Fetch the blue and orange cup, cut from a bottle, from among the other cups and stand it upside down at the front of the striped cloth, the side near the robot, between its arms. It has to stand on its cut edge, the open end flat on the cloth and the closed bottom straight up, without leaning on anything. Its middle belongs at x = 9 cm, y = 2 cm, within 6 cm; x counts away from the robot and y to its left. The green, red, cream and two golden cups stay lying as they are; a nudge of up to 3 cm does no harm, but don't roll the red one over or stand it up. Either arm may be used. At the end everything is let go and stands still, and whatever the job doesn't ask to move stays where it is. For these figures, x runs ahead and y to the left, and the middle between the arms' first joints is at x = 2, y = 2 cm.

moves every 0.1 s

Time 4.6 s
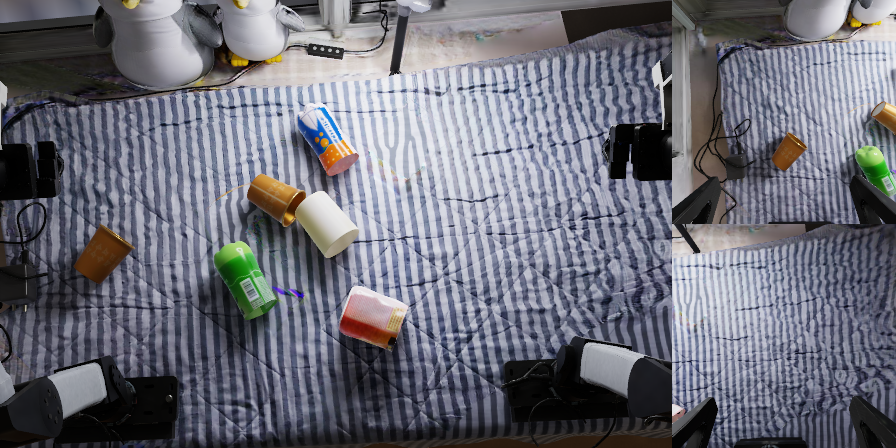C571 R603696340498589545600501503095 L402696334498588548600500505095

L511506505498499499493
L522512509497499497493
L532519514495498496500
L533521516494495495500
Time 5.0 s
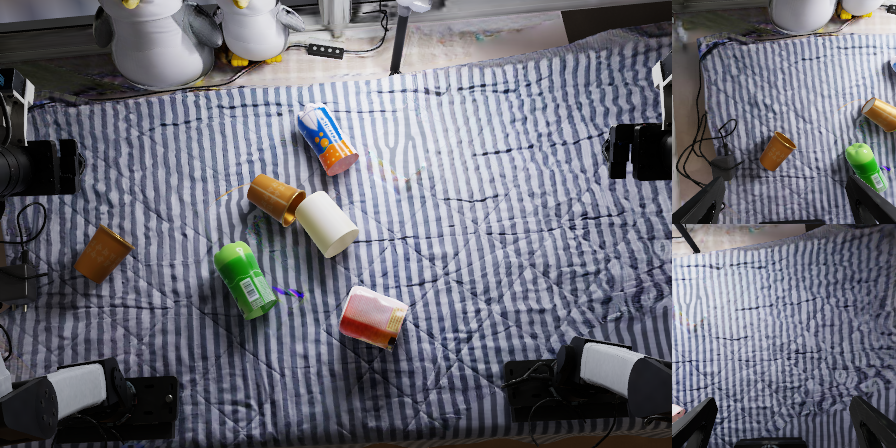C571 R603696340498589545600501503095 L410700337502590544600497502089

L532520518495493495500
L532520518495492495500
L532520518496491495500
L532520518496491495500
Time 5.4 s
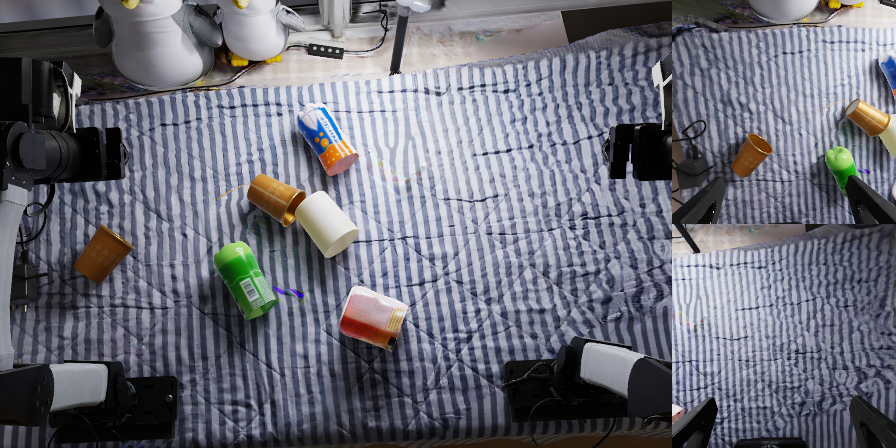C571 R603696340498589545600501503095 L422707342506593537600492506089

L533520518496491495500
L533519518495491495500
L534520517495492495500
L534519517495491495500
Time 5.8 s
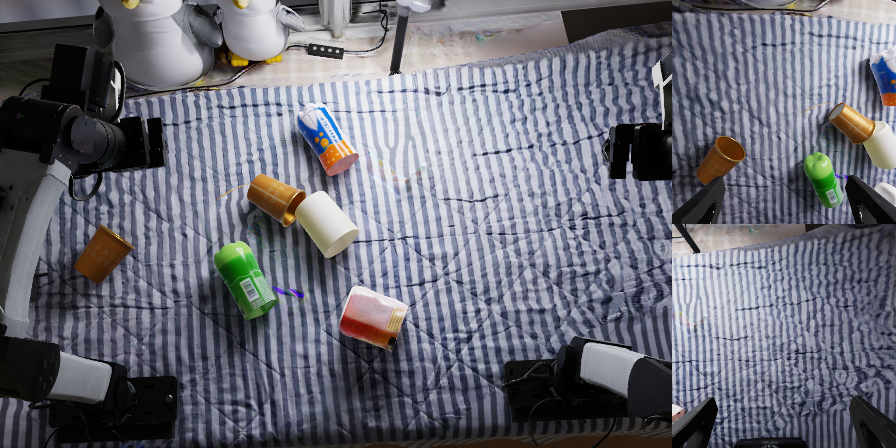C571 R603696340498589545600501503095 L433716347508595530599488511089

L535517518496491495500
L536515518497491495500
L537513519498492494500
L537512519498492494500
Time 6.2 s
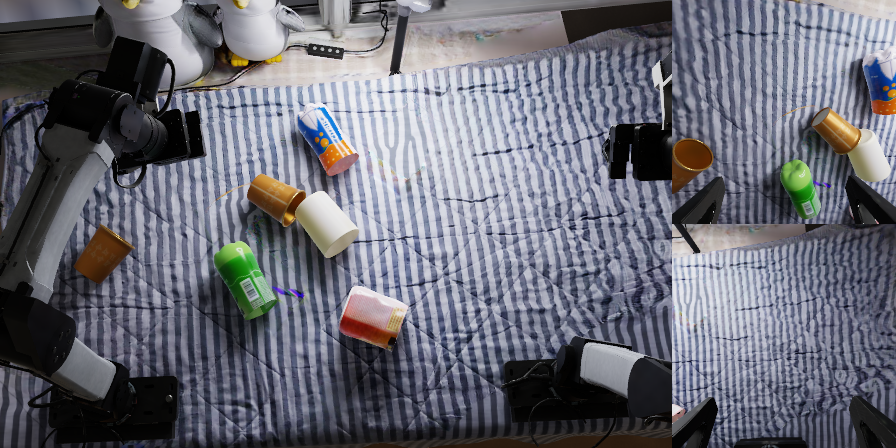C571 R603696340498589545600501503095 L444724352510596525597485518089

L538512519497492493500
L540513519497492493500
L541514517496492493500
L541515516496492493500
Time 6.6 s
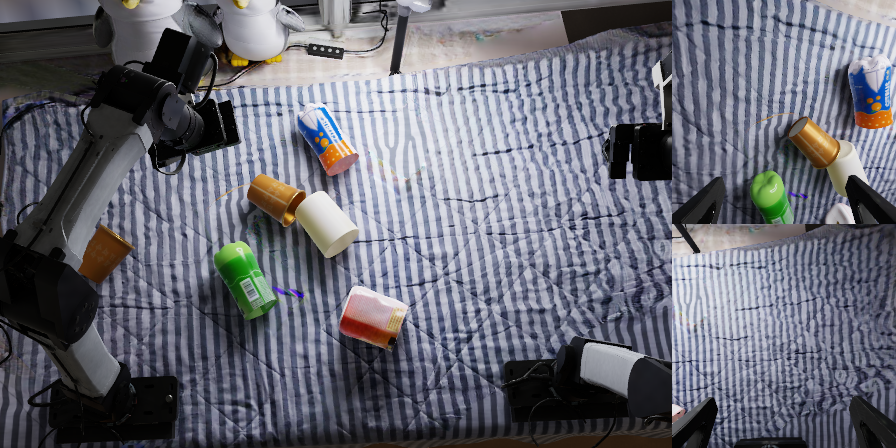C571 R603696340498589545600501503095 L456730357513597521595482524089

L541514515496492492500
L541515515495492492500
L541515515495492492500
L542516514495492493500
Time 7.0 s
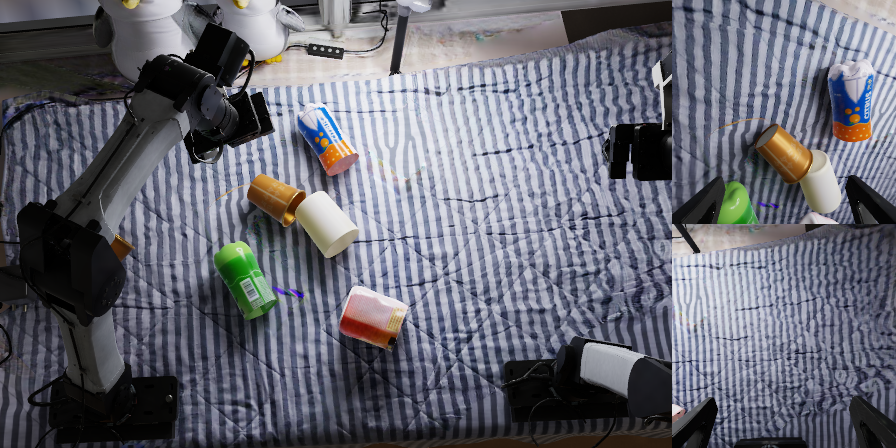C571 R603696340498589545600501503095 L468737363518597517592477532089

L542516513495492493500
L542516512494492493500
L541516512494492493500
L538516511495493493500
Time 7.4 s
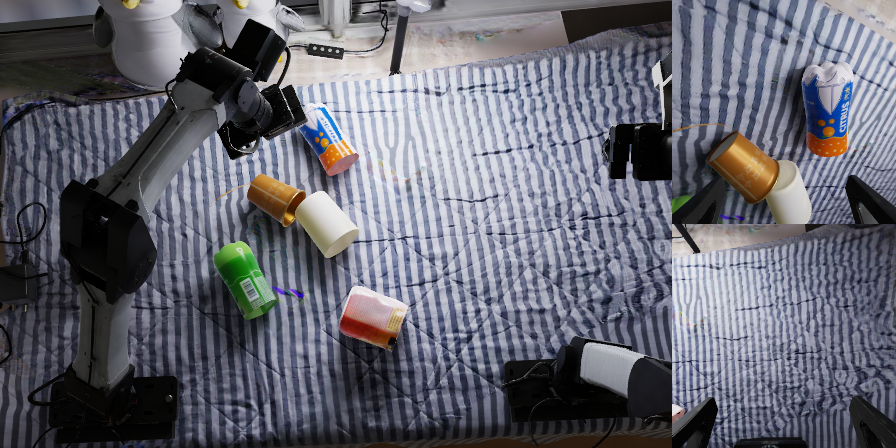C571 R603696340498589545600501503095 L481743367523596515588473539089

L533514508495494494500
L527511505495495495500
L520506504497496496500
L516506502497496497500
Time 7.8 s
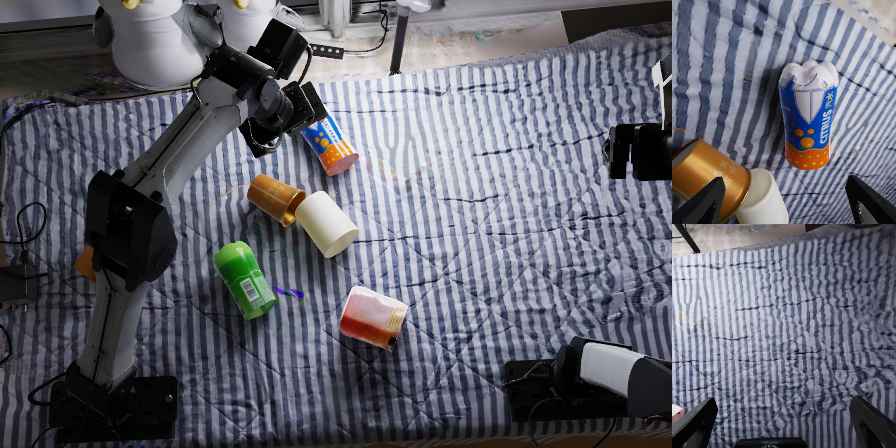C571 R603696340498589545600501503095 L488747370527596513585470543089

L514506501497497497500
L514506502497497497500
L513507501497498498500
L512507501497498498500
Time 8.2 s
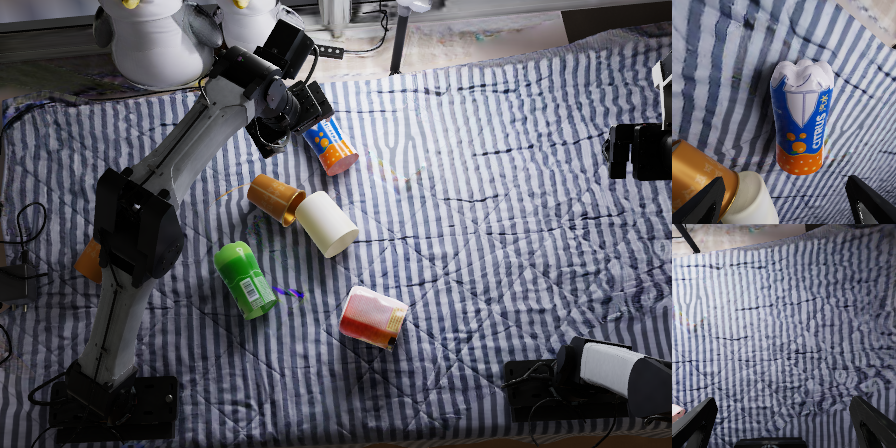C571 R603696340498589545600501503095 L491749371528595512583469546089

L512506501498499498500
L511506500498499498500
L510505500
L508503500
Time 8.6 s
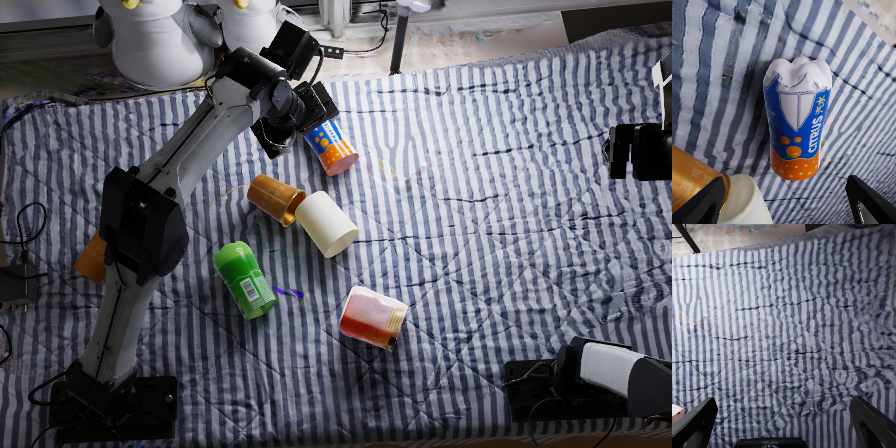C571 R603696340498589545600501503095 L493751371529595512582469547089

L507502500
L505501499
L505501499
L504501499
L504501499
L504501499
L504501499
L504501499
L504502498
L504502498
L504502498
L504502498
L504502498
L504502498
L504502498
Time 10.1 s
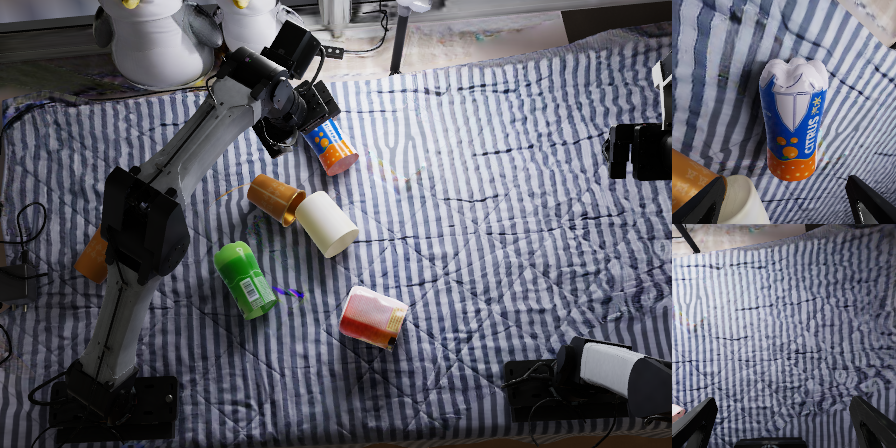C571 R603696340498589545600501503095 L494751372530595512582468547089

L504502498
L503502498
L501502498
L499501498
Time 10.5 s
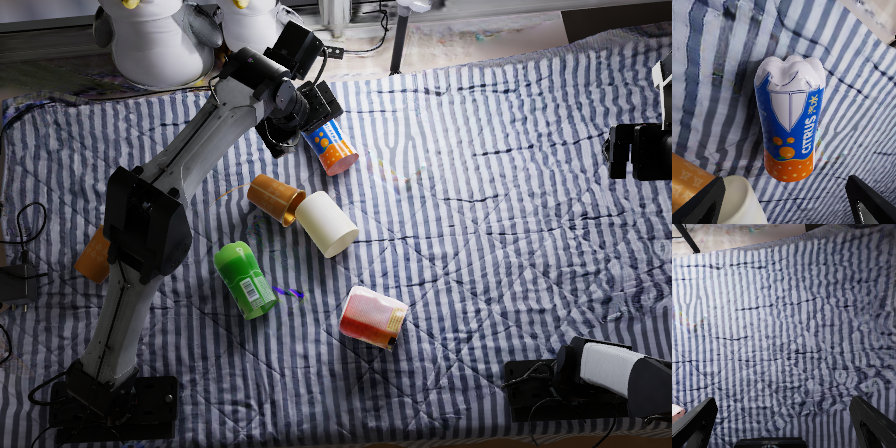C571 R603696340498589545600501503095 L495751372530595512582468547089

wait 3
L499501498
L499501498
L502509502497500498500
L506516505496501496500
L509526509494501494500
L511530510494502492500
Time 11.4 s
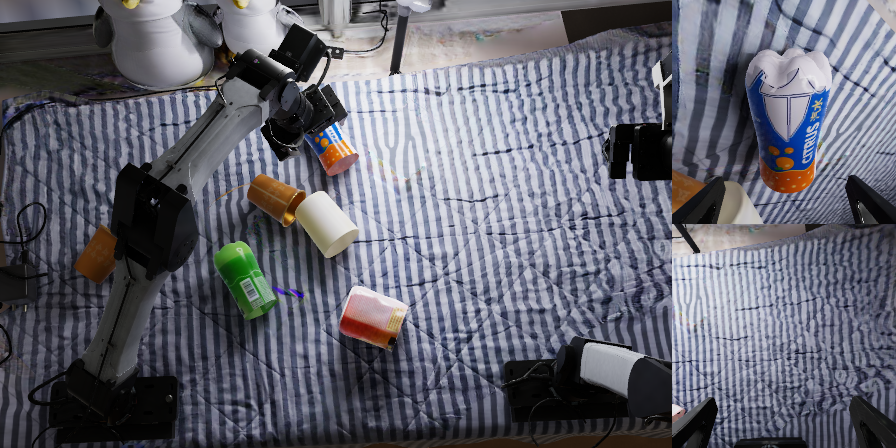C571 R603696340498589545600501503095 L498757372534594507582467548089

L509526512495502492500
L505515511498502493500
L506508511500502493500
L506505509501502494500
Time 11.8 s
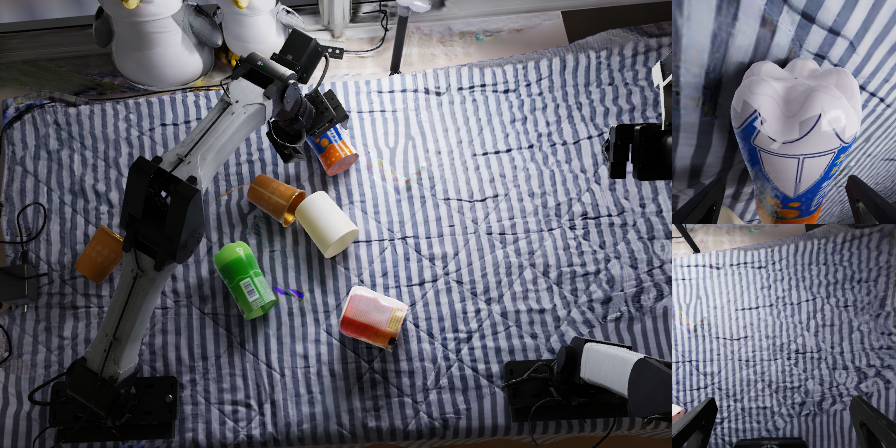C571 R603696340498589545600501503095 L499763374539592502580465549089

L506507509500502495500
L504509509500502496500
L502509508499501497500
L500508506
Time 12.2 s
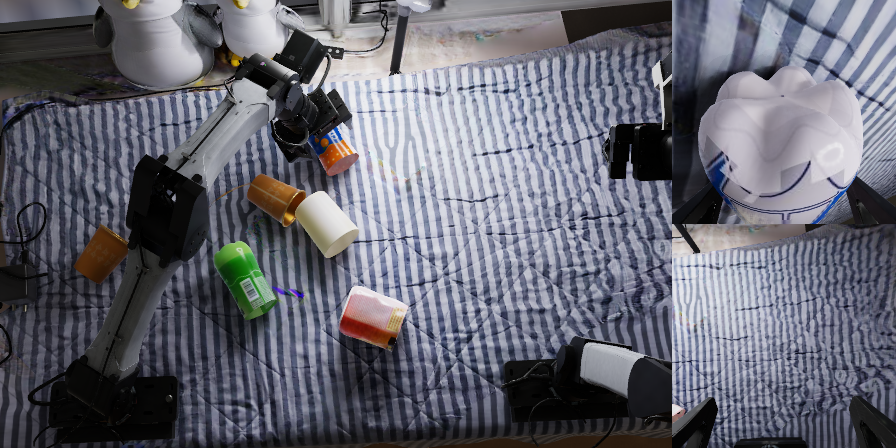C571 R603696340498589545600501503095 L501766376542591501579463549089

L500507507
L500507506
L499506505
L498504504501501499495
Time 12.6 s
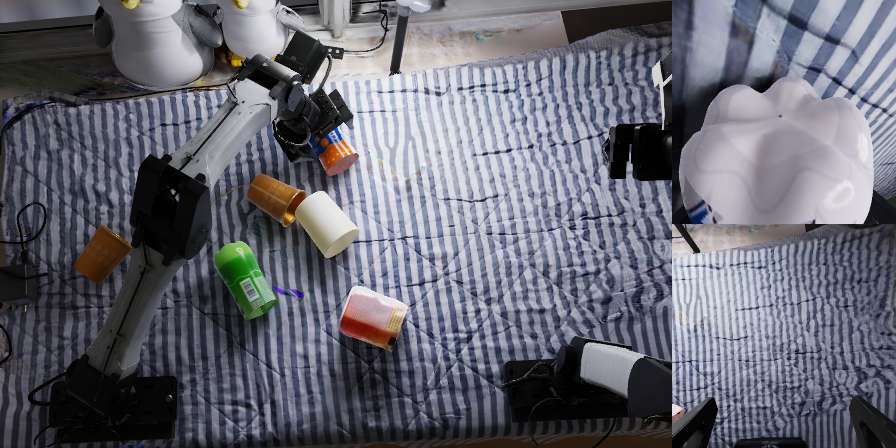C571 R603696340498589545600501503095 L502768376542591501579463549088

L498501504501501499495
L498501504501501499492
L497501503500501499492
L497501503500501499492
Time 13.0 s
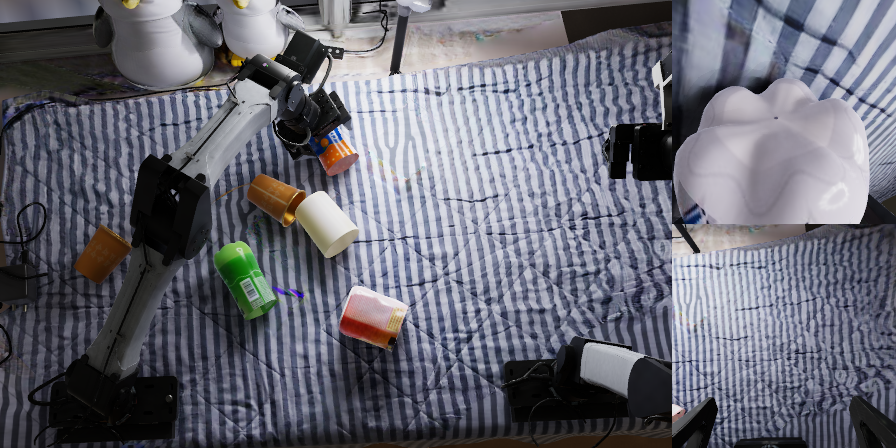C571 R603696340498589545600501503095 L502768377543590501579462548077

L497501503501500499492
L497501503501500499492
L497502503500500500492
L496500503500500500492
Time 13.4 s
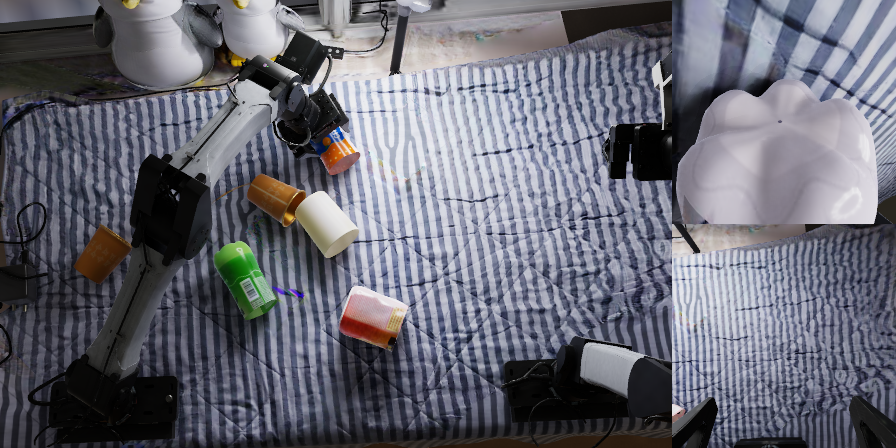C571 R603696340498589545600501503095 L502769377543590501579462548066

L496499503500500500492
L496501502500500500492
L496501502500500500492
L496501502500500500495
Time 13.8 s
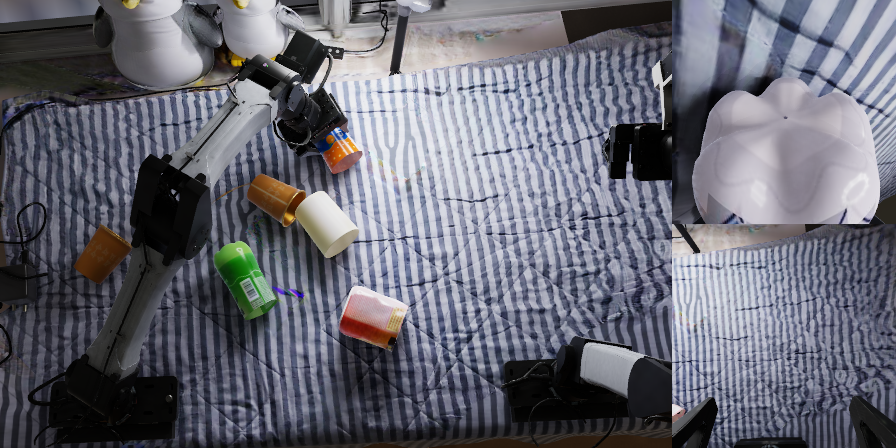C571 R603696340498589545600501503095 L503768377543590502579461548061

L496501502500500500495
L496501502500500500506
L496501502
L497501501
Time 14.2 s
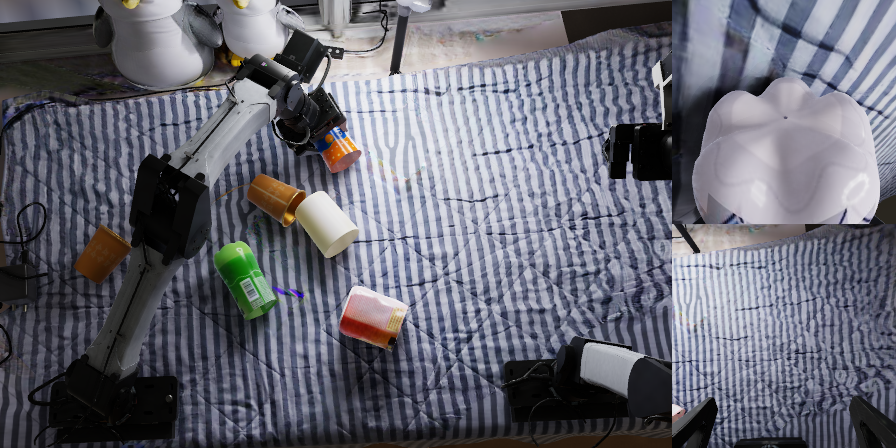C571 R603696340498589545600501503095 L502768377543590502579461548061

L498501500
hold
hold
hold
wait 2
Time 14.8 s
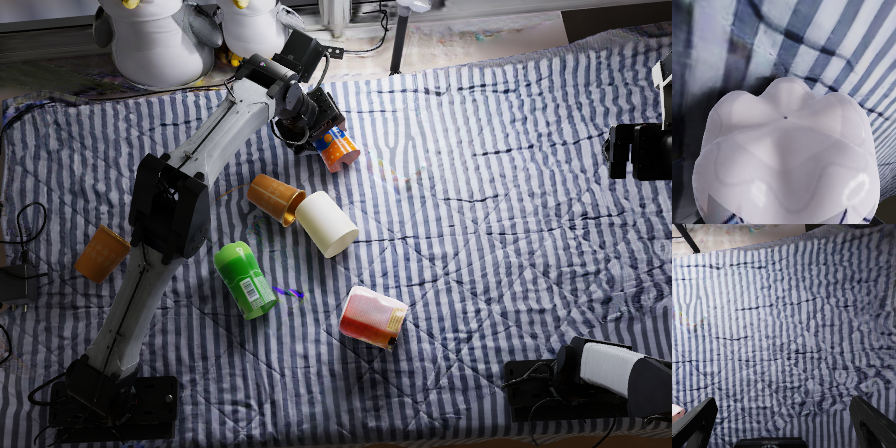C571 R603696340498589545600501503095 L502769378544590502579461548061

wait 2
L502489495504502500500
L505478492508503499500
L511461482515505498500
L517444477522507497500
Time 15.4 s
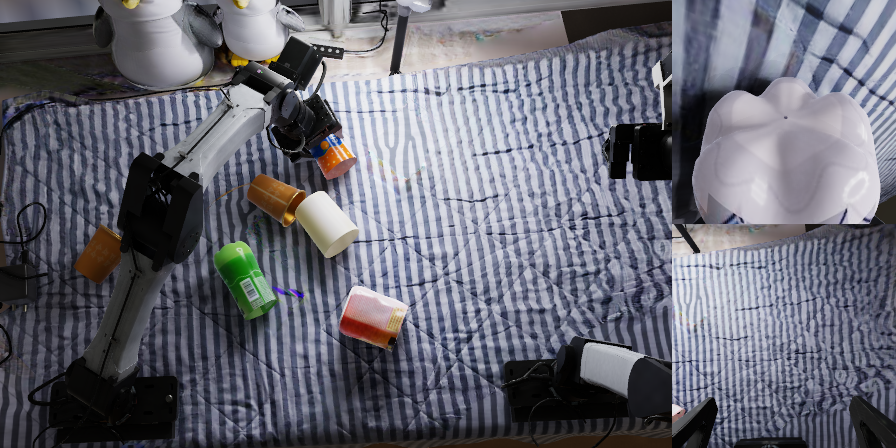C571 R603696340498589545600501503095 L500768372542591503580462545061

L524430472529508495500
L528419474534509492500
L521422473536508491500
L513430472536506491500
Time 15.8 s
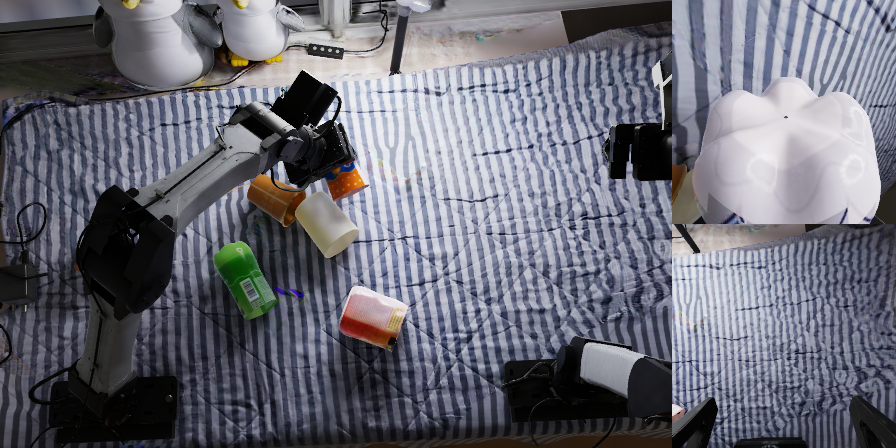C571 R603696340498589545600501503095 L505751356545587518584451525061

L506444474532505492500
L504452477530504493500
L504457483528503493500
L500461482527503493500
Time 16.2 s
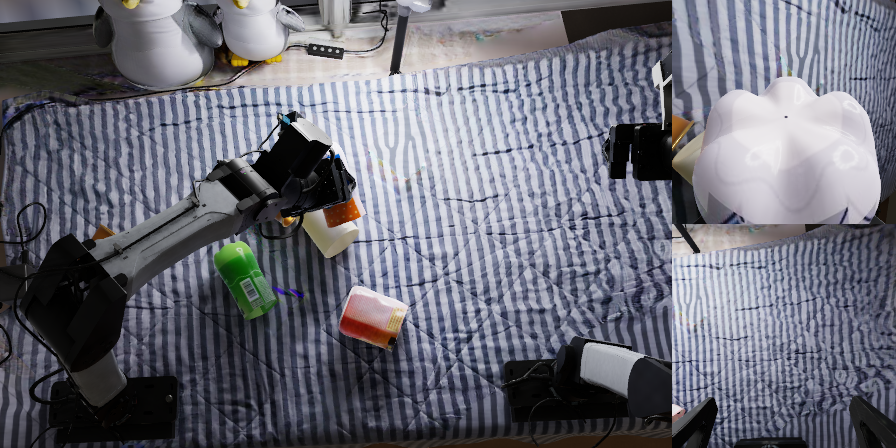C571 R603696340498589545600501503095 L504743343548581533584447507061

L498462479527503493500
L497463480526502492500
L497464479526503492500
L496466478527503492500
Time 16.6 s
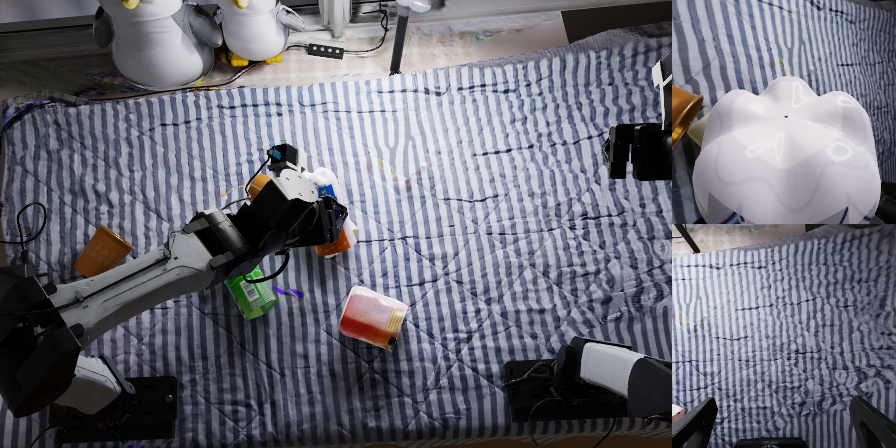C571 R603696340498589545600501503095 L501740333551575543584447493061

L496469481525502492500
L496470479526502492500
L495470479527502492500
L496472481525501492500
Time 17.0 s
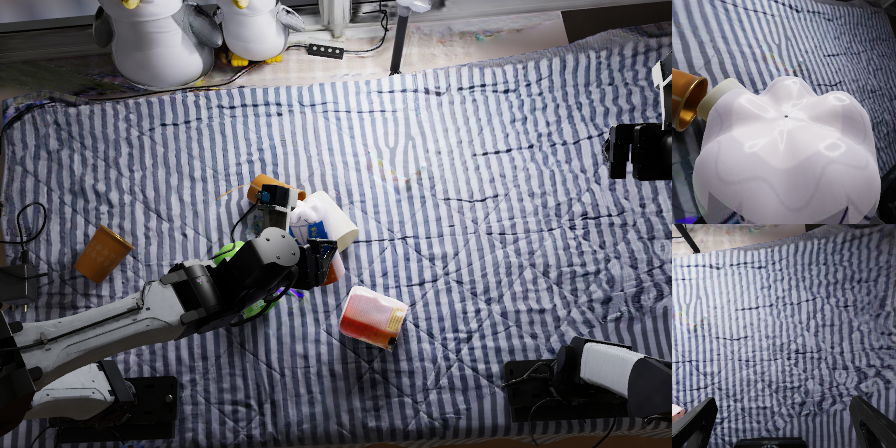C571 R603696340498589545600501503095 L497740319555565553583450475061

L495473480525501492500
L495473479525501491500
L495475480523501492500
L495476479523500492500
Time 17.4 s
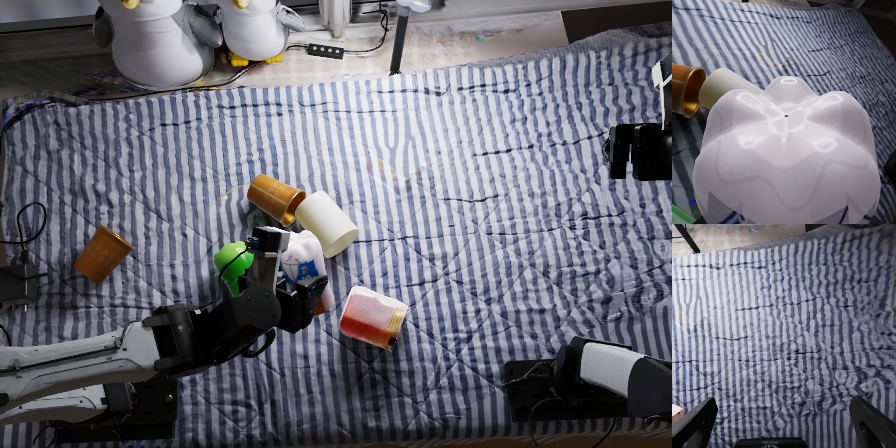C571 R603696340498589545600501503095 L494740308559554560581457459061

L496477477524500491500
L496479478522500492500
L497481477522499492500
L499480476522499491500
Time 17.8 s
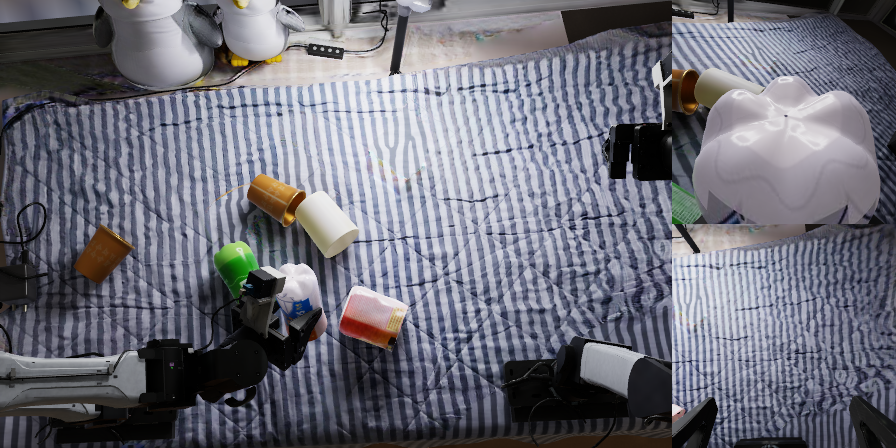C571 R603696340498589545600501503095 L492742297563543564577468445061

L499482475520499491500
L501488476519498493500
L505491475519498494500
L506492476517498494500
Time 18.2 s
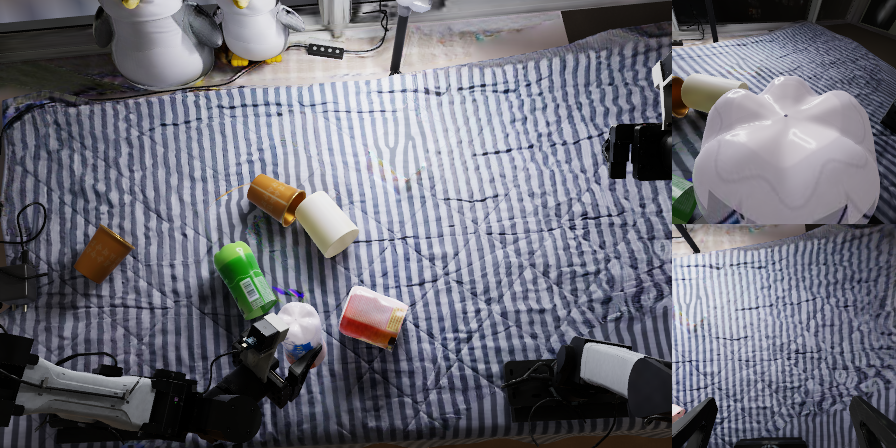C571 R603696340498589545600501503095 L492744287567533566574480435061

L510497478515499494500
L513497482513499493500
L513495487509498492500
L513496492507499492500
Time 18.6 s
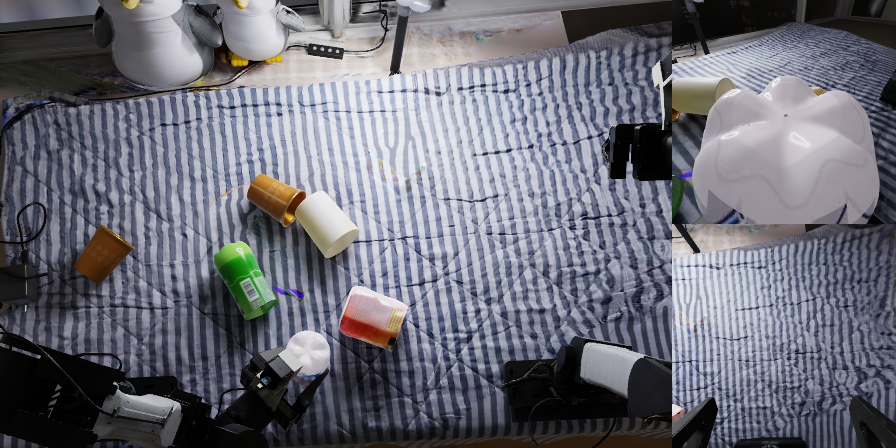C571 R603696340498589545600501503095 L495751280569527568571496429061

L514495496505499491500
L514500497504500493500
L513498497503501494500
L513494498501501493500
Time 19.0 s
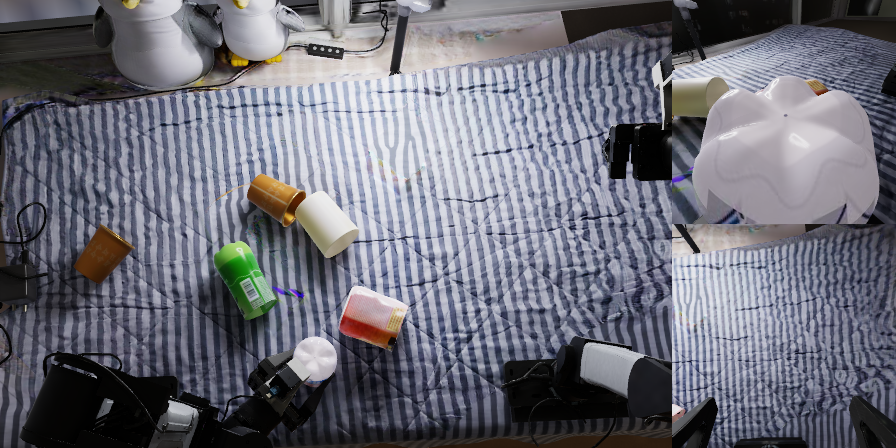C571 R603696340498589545600501503095 L498756279570524568569502428061

L512493498500501493500
L512496499499501494500
L511497500499501495500
L511498500499501495500
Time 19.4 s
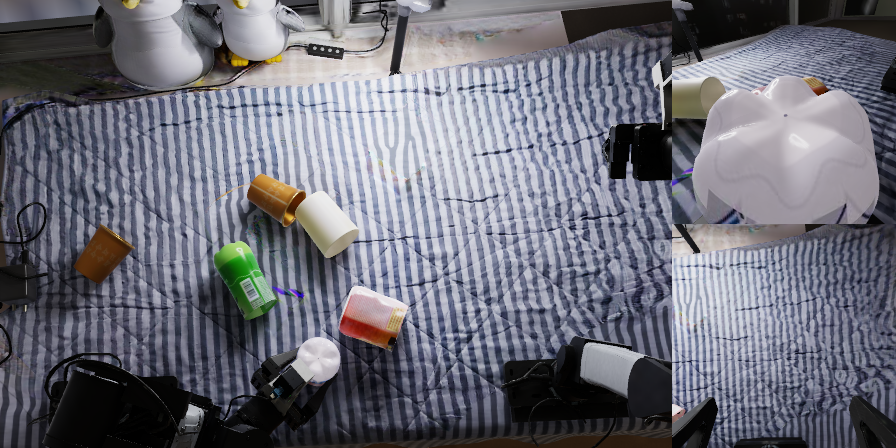C571 R603696340498589545600501503095 L499757279570523567568503427061

L511498500499502495500
L511497499499501495500
L510493499499501494500
L509491498498501493500
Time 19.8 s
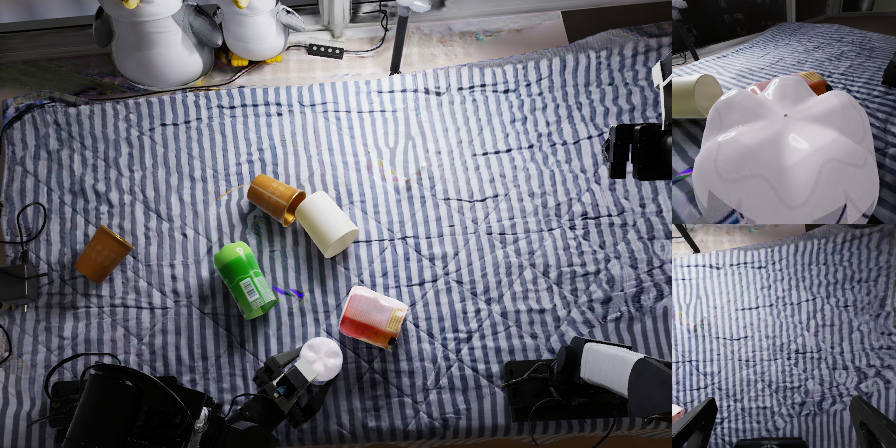C571 R603696340498589545600501503095 L499759280571524566567505426061

L509490498498500493500
L508492499498500494500
L507493499499499495500
L507493499499499495500
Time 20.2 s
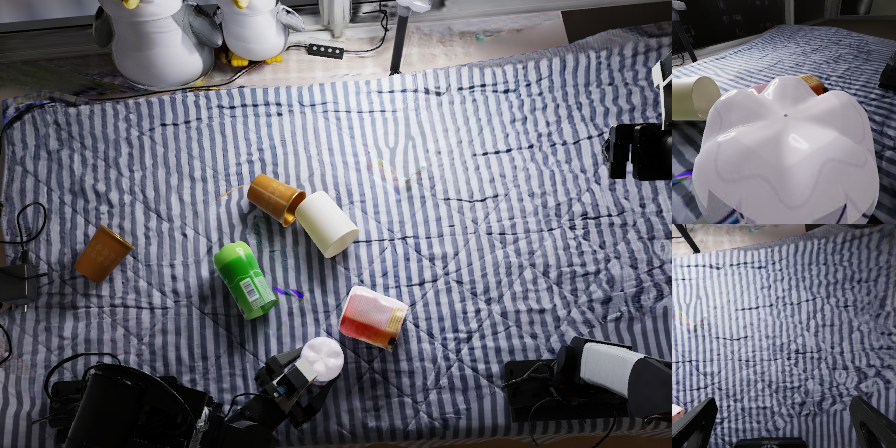C571 R603696340498589545600501503095 L500759279572523566567504425061

L506493499498499495500
L507492499498499495500
L507492499498499495500
L507492499498499495500
L507492499498499495500
L507492499498499495500
L506493499498499495500
L504494499499499496500
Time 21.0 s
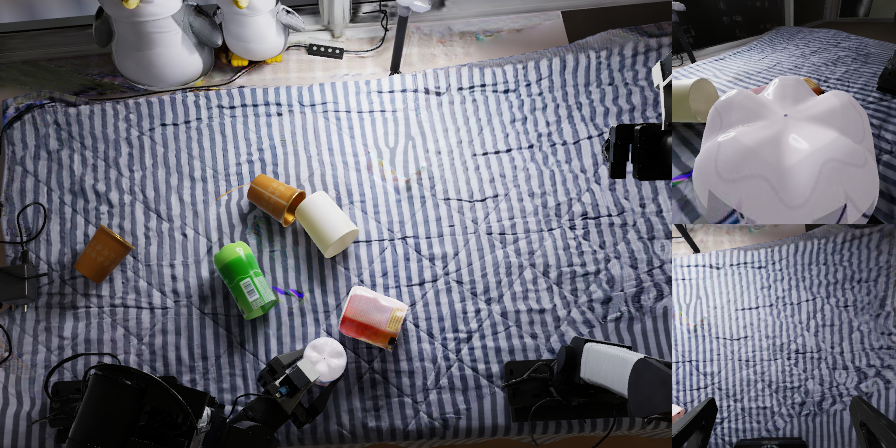C571 R603696340498589545600501503095 L501758279572522566567503426061

L502495500499499497500
L501496500499499497500
L501496500499499497500
L501496500499499497500
L501496500499499497500
L501496500499499497500
L501496500
L501497500
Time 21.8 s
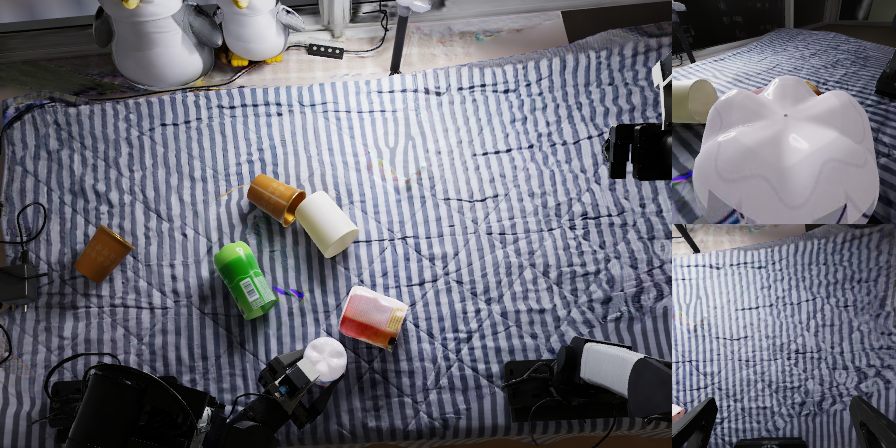C571 R603696340498589545600501503095 L501758279573522565567501426061

L501498500
hold
hold
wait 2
L499502501
